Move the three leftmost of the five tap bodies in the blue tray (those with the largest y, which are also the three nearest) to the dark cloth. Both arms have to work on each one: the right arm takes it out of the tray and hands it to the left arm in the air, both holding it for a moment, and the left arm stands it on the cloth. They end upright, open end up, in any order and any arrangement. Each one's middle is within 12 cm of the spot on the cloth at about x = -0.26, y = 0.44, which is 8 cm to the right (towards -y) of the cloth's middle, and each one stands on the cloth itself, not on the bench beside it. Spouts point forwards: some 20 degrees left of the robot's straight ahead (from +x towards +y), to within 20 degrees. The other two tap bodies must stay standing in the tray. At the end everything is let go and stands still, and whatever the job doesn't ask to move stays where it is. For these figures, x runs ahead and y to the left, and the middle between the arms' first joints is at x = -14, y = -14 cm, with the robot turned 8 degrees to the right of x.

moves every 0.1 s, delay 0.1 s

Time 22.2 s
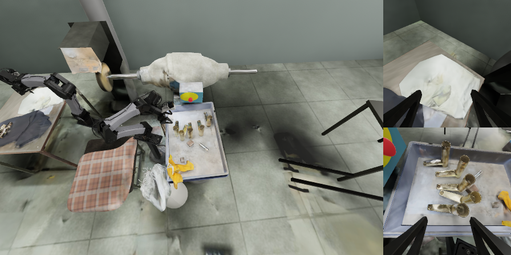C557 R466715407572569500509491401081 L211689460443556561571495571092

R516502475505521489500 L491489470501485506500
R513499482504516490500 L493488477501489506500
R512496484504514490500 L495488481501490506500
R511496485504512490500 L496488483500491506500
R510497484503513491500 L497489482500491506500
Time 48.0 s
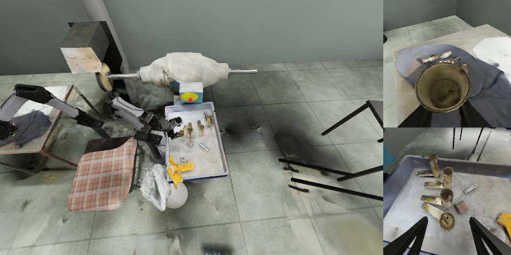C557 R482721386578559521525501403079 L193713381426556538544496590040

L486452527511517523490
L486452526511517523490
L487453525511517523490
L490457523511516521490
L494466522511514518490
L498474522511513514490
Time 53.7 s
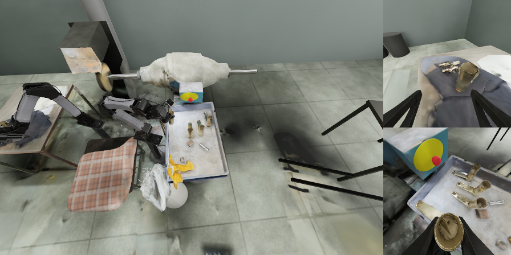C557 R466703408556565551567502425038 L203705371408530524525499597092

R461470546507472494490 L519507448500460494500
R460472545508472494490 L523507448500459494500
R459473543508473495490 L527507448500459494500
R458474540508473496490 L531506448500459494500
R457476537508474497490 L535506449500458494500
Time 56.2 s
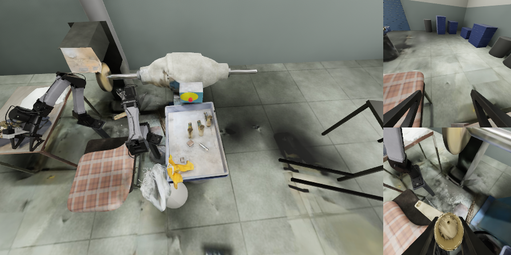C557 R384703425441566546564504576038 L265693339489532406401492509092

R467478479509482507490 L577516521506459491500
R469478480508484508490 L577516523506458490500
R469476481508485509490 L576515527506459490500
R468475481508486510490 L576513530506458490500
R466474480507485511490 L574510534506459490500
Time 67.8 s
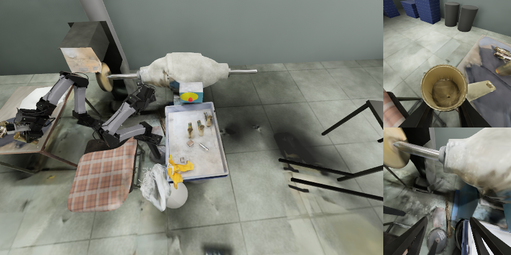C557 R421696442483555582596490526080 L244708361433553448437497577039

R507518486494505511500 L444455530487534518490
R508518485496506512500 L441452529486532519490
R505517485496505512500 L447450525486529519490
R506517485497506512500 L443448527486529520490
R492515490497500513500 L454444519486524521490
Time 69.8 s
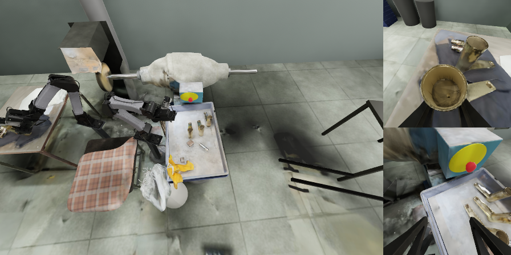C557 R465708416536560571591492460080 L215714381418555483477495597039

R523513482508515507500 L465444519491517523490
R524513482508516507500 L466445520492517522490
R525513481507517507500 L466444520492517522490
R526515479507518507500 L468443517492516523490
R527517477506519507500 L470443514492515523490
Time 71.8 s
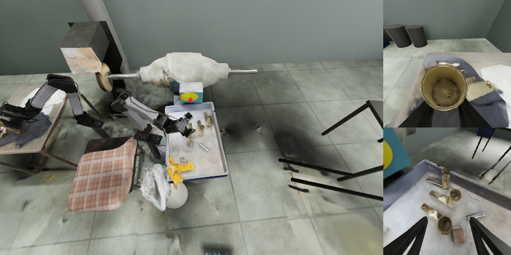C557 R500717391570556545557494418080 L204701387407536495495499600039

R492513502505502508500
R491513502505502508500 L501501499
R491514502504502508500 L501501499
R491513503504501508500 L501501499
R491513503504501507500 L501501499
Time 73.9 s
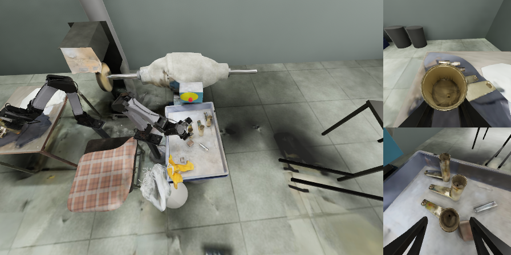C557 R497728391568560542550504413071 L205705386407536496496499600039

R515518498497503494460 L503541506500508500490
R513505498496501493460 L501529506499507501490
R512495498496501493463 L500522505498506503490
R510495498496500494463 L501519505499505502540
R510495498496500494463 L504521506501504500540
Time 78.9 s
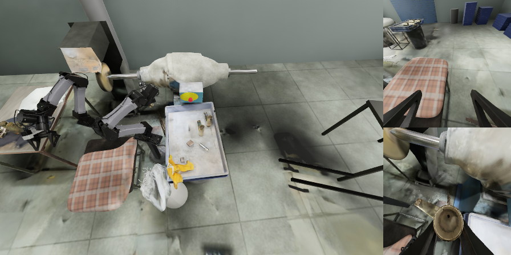C557 R419698439476564573593494535038 L285703345525542413403505474091

R445489493503484512490 L556474528492465501500
R446488490503483511490 L554475531492465501500
R449488486502484511490 L551477535491466500500
R451488483502484511490 L549479537492467499500
R454488480501485510490 L544478536492470498500
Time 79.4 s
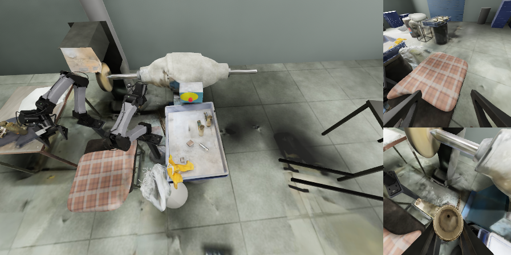C557 R400699436456564563580496560038 L302702353554542427418505443091

R456488478501485510490 L539478535492472498500
R459487476501485510490 L533479531492476497500
R463487476501486510490 L529480529493478496500
R464486473501486510490 L526481526493481495500
R464485470500484510490 L523480524493483495500
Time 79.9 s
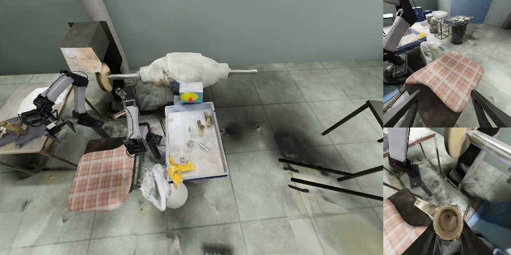C557 R384701427441565548561497579038 L312701363570542442435502424091

R469484473500487510490 L520481520494485494500
R471483475500488510490 L518480517494487494500
R472483475500488510490 L516479515494489494500
R469482472500486510490 L515479514494490494500
R467481470499485510490 L514479512494491494500
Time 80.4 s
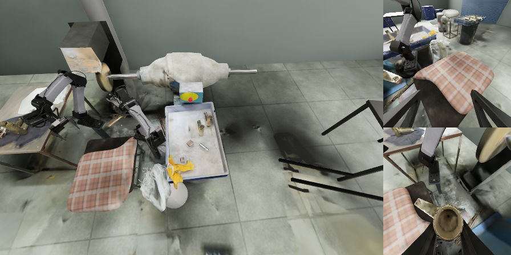C557 R373702415431566531539497592038 L316701368576543451445502416091

R466480470499485511490 L513478511494491493500
R465480470498485511490 L513478511494492493500
R463481471497485510490 L512478511494492493500
R462480470497484510490 L512478511495492492500
R461478469496484511490 L511478510495493492500
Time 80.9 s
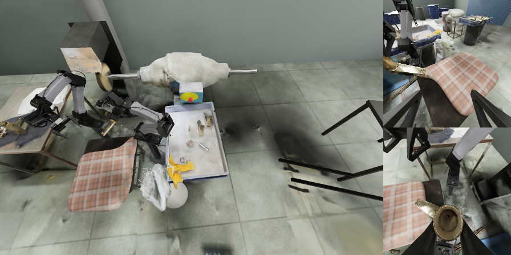C557 R362703401426566511512497599038 L318701371579543456451501413091

R461476468496483512490 L511478508495494492500
R461474466495482512490 L510478507495495492500
R461472464495481512490 L509478505495496492500
R462462463494482513490 L508478504495497492500
R465451464494483514490 L507478503495498492500
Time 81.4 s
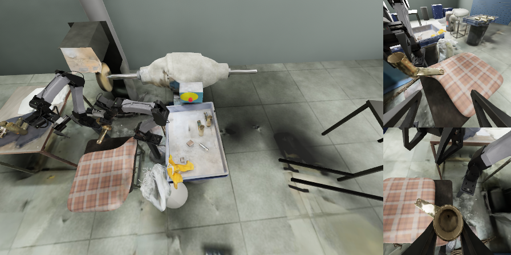C557 R350707390429570494489498599038 L318702372581543460454502411091

R470444470494487516490 L507478503495498492500
R473440474494490517490 L507480502495498493500
R478444477493491515490 L505485502496499494500
R482450479493492513490 L504490502498499495500
R485453481493493512490 L502494502498500497500
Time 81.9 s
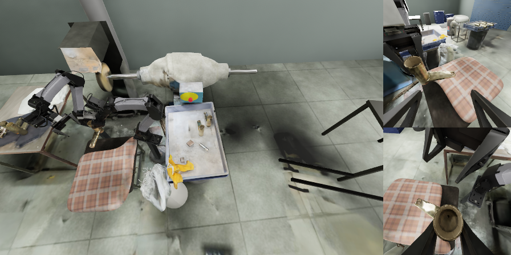C557 R342701383428568485477498597038 L320697373584537460456501410091

R488456482493494511490 L501497501
R488456482493494511490
R490458484493495510490
R491459485493495510490 L499502499
R492460485493495510490 L499502499
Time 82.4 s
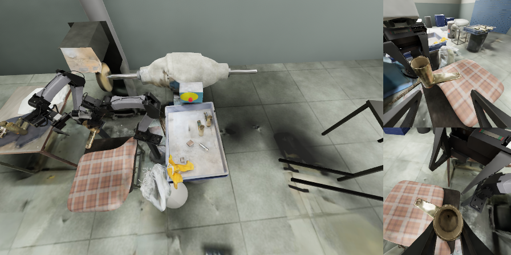C557 R338697380428567482473497596038 L321696373585535459457501410091

R493461486493495509490 L499502499
R494463487493496509490 L499502499
R496465488493496509490 L499502499
R497467488493496509490 L499502499
R497468489493497508490 L499502499
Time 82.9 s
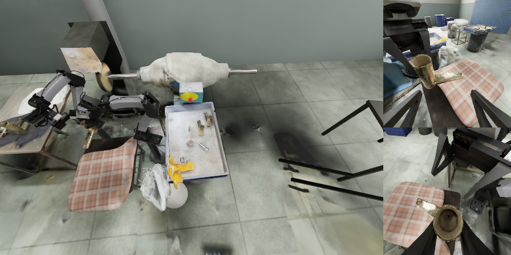C557 R337696379427566481472497596038 L321696373585535459457501410091

R497468489493497508490 L499502499
R498470490493497508490 L499502499
R500479491494497506490 L500502499
R501489494496498503490 L500502499
R501493497497499502490 L500502500
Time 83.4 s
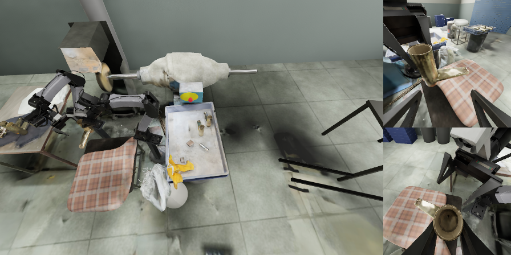C557 R336689377425561476470500595038 L321696373584535459456500410091

R501493499 L499502500
R500493501 L500502501
R500494502 L500502501
R499496502 L500502501
R499499502 L500502501
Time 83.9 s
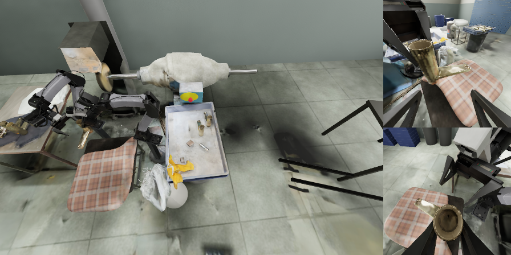C557 R336688376424560474468502595038 L321696373584534459456500410091

L500502501
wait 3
R484501500
R469502498
R465503498
R459505498
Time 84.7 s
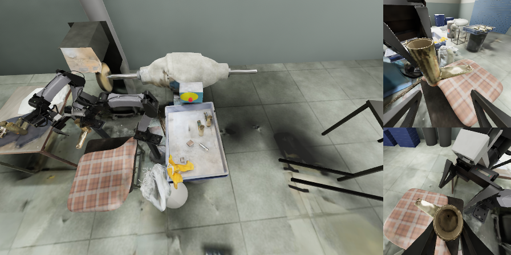C557 R332687376424560474468502595038 L320696373584535459456500410091

R459506498
R460504497
R464503497
R478503497 L501500501501500500460
R487503498 L501500501501500500460
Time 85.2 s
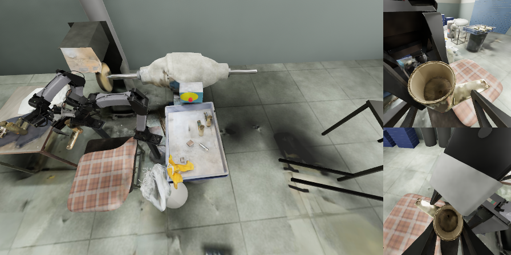C557 R319688375424559473468502595038 L320696373584535459456500410082

R493504499 L500500501501500500460
R494505500 L500500500501500500460
R495506501 L500499499500500500460
R495507502502502499490 L500499499500500500462
R495507502502502499490 L499499498500500500462
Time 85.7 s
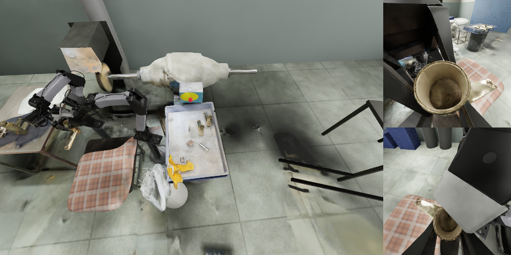C557 R318688374423558472467502595038 L321696373584535460456501410039

R495506502 L499499498500500500462
R495506502
R496505502 L500498499
R496504503 L500498499
R497504503 L500498500
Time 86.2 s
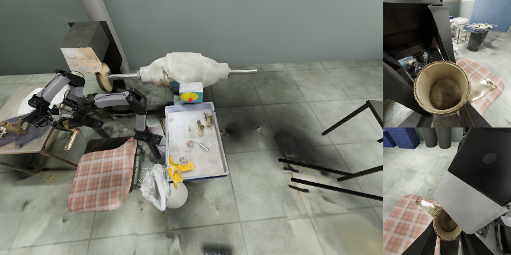C557 R317688374424559473468501595038 L320697373584536460456502410039

R497504503500501499521 L500498500
R497504503500501499521 L501498500
R497504503500501499519 L501497500
R503513506502502496500 L503492499497499497490
R510528506502502490500 L504489499496499495490
R512531505502501488500 L504489499496499495490
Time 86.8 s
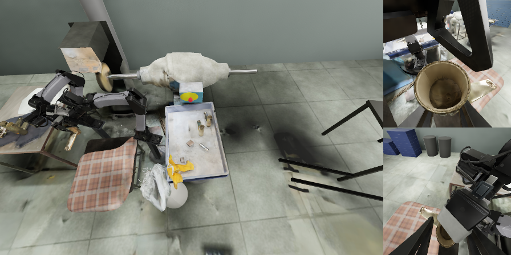C557 R313681373418550472468499595057 L319699373582541460455502410039

R524529505501500488535 L504489498496499495490
R536523505501500489535 L503490499496499495490
R543516505501500490519 L500491494497502496490
R544515509502501490500 L498491490497504497490
R541510505502500492500 L493494483497508499490
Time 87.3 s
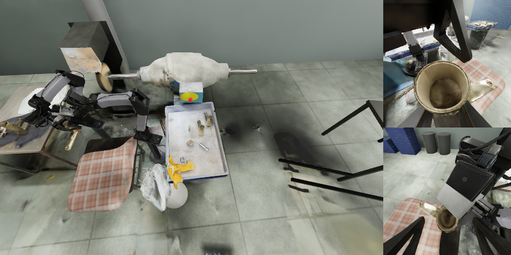C557 R319684375420553473469501595091 L320697373584537460455504411039

R538508502501499493500 L489496478496512501490
R534508499501498493500 L484497473496515502490
R531508499501498493500 L481498469496517503490
R529509498501498493500 L474498463496521504490
R528510498501498493500 L469499458496524506490
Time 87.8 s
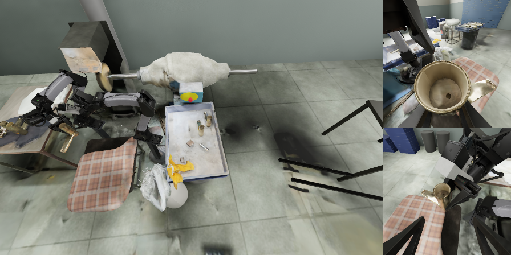C557 R328682376420554474470500595091 L318696368579534450444508417039

R527510498501498494500 L462498455495528507490
R526510498501498494500 L456496451494531509490
R526510498501498494500 L451494450493533510490
R525509498501498494500 L447490449492535511490
R524510498501498494500 L443487451491537511490
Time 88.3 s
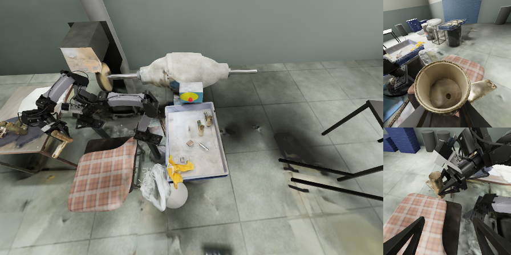C557 R332681376420554474470500595091 L310699357565537434426514435039

R523510498501498493500 L439486453490538511490
R520511498501498493500 L436485457490539512490
R517511498501498494500 L433484460490540512490
R516510498501498495500 L430481465489541513490
R515509497501498495500 L428479469489542514490
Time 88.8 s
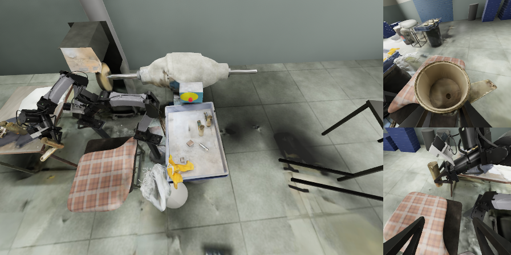C557 R335681376421555474470501595091 L297701348541542419409515462039

R515509498501498495500 L426476475488542514490
R515510498501499495500 L424473479488543515490
R513509498501499495500 L422471485487543515490
R509508498500499496500 L433469487486536515490
R504506499500499497500 L431467490486537515490
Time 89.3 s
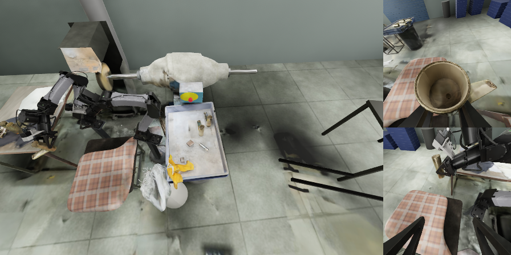C557 R338682376422557475469501595091 L284704345512548413401513493039

R502503499 L429465494486538516490
R501501498 L436462494485534516490
L432461497485536516490
L430460502485538517490
L436460501485534517490
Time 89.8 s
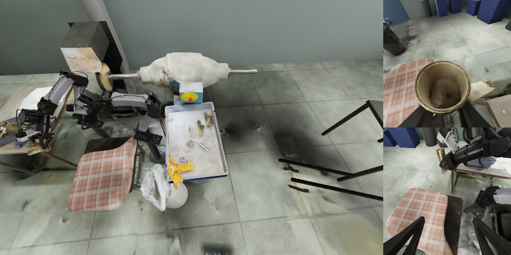C557 R339684376423559475469501595091 L274706346492552415402510516039

L433459505485537517490
L431457509485539517490
L437456507484535517490
L434455512485538518490
L443455508485532518490
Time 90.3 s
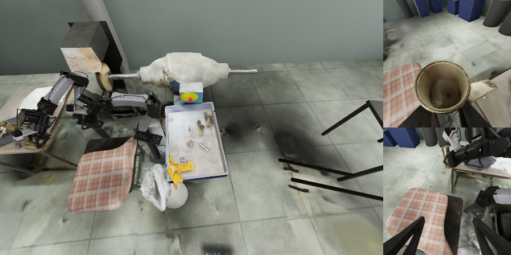C557 R339684376423559475469501595091 L264707349472554421408507538039

L439454515485536518490
L435454520485540518490
L440454518485536518490
L438454524486539519490
L438454529487541519490
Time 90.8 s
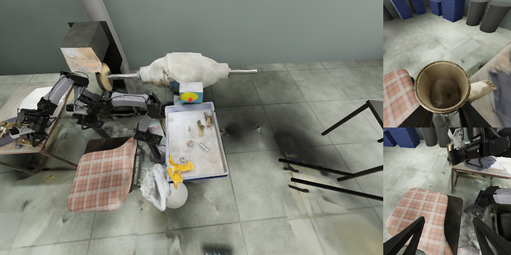C557 R339684376423559475469501595091 L256707353455554429417503556039

L443455525487537518490
L442455531487540518490
L441456537488542518490
L446456533488538518490
L444457539489540519490
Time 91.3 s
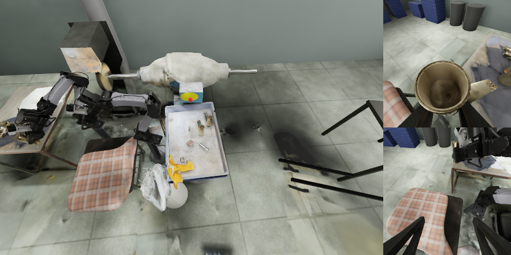C557 R339684376423559475469501595091 L248707359438553442432501573039

L444458544490541519490
L449458539490537519490
L448459543491538519490
L447461546492538519490
L452461541492535519490
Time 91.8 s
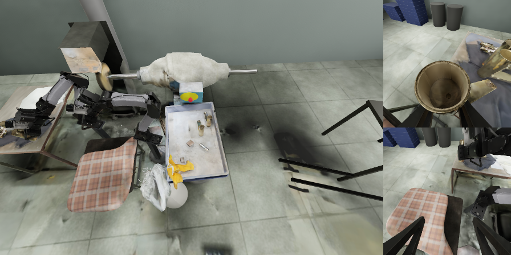C557 R339684376423559475469501595091 L239708367426553458449499586039

L461458533492530519490
L462457533492529520490
L459458537492530520490
L456459542493532521490
L461457537493530521490
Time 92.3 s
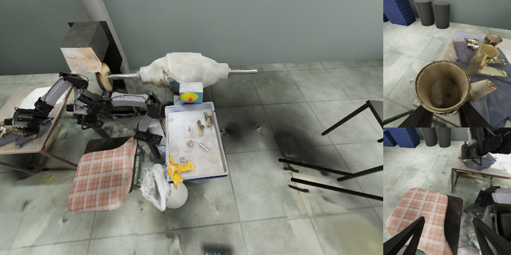C557 R339684376423559475469501595091 L232710374422554470462497593039

L464456534492528522490
L466457532493527522490
L465457534493527522490
L467458533494527521490
L469458533494526521490
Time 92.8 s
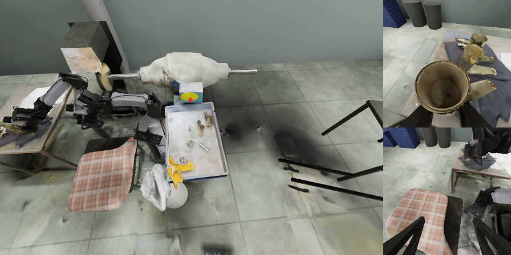C557 R338684376423559475469501595091 L228710379419554477471497596039

L470458532494526521490
L470458533494526522490
L469458533495526522490
L471458530495525522490
L473458529495523522490
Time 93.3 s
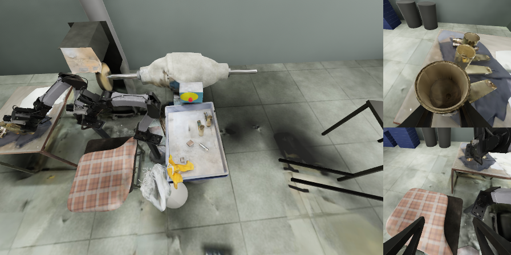C557 R338684376423559475469501595091 L226711381418554482477497597039

L475457527495522522490
L476457526495522522490
L477457526495521521490
L477458526495521521490
L478459525496521521490
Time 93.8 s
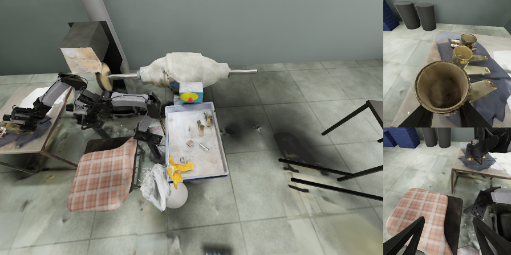C557 R338684376423559475469501595091 L225710382416552483479497598039

L481461523496519519490
L484465520497517517490
L487470518497515515490
L489474516498513513490
L492479514498511510490
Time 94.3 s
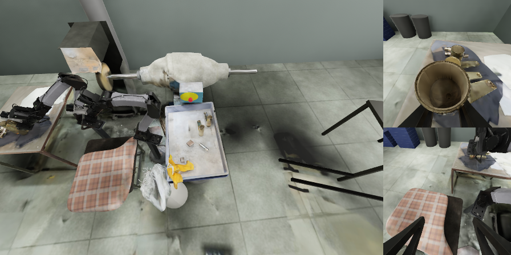C557 R338684376423559475469501595091 L221705385411544490488498599039

L494484512499509507490
L497490510500507505490
L498493507500505503490
L499496505500503502490
L500499502
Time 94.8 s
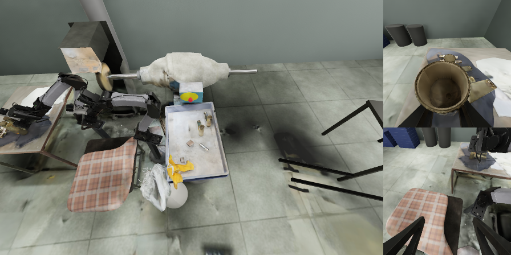C557 R338684376423559474469501595091 L219700388407536497496499600039

hold
L501502499
L501502499
L501502499
L501502499
L501502499
L501502499
L501502499
L501502499
L502515500501501499490
L504528501501503499490
L505540502501505499490
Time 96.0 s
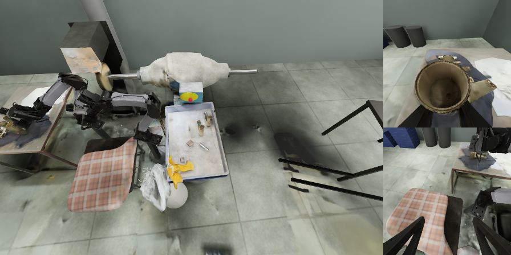C557 R338684376423559474469501595091 L219701389407536498498499600039

L505542502500506500490
L501534500499505501490
L499526500499505502490
L497519499499504503490
L497518499499503503490
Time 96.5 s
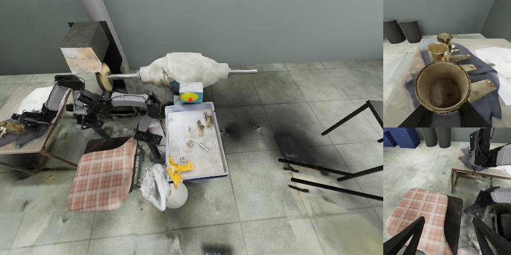C557 R338684376423559474469501595091 L222716390408538502502498600039

L498515499
L499512500
L499507500501502501540
L499507500501501500540
L500509500502501499537
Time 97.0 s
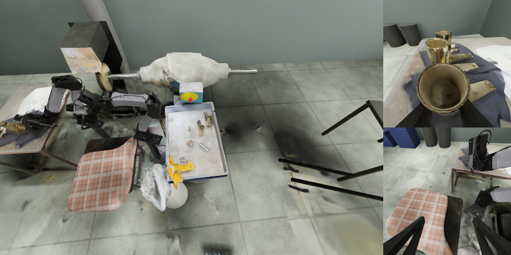C557 R338684376423559474469501595091 L221717389406534503504502600060

L503518500506499495505
L505523501508499493500
L506526501508498491500
L506526501508498491500
L506523502508498492500
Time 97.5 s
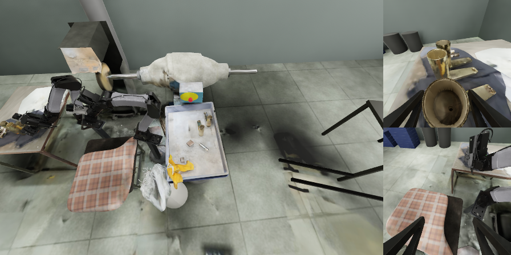C557 R338684376423559474469501595091 L219715389405530504505505600081

L506520502507498493500
L505516502505499494500
L510506501504499496500
L515495500502499497500
L522482500
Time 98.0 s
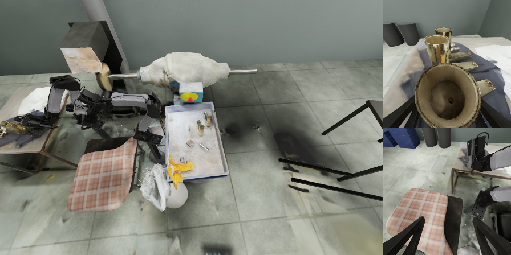C557 R338684376423559474469501595091 L222720389407536504503498600081

L524470503498502502500
L523464504497504503500
L522462505498505503500
L520466507499506502500
L519469509499506502500
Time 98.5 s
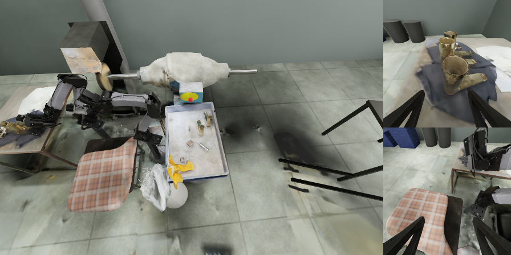C557 R338684376423559474469501595091 L232714386407537500499498600081

L512476511499506502500
L505482511498506503500
L500485511498506503500
L499484507497505504500
L498483505497504504500
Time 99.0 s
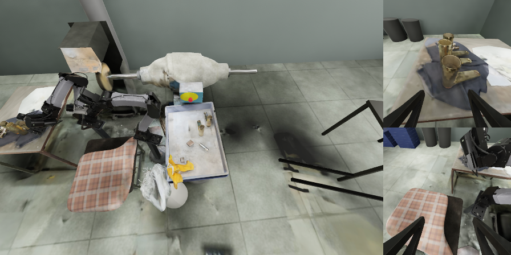C557 R338684376423559474469501595091 L236711388408539502501495600081

L498482504496504504500
L498484503496503504500
L498489502497502503500
L499496501
hold
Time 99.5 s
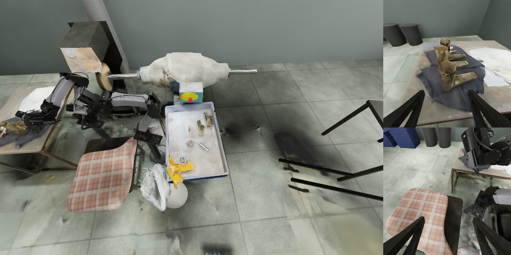C557 R338684376423559474469501595091 L236707389407536504504498600081

hold
hold
hold
hold
hold
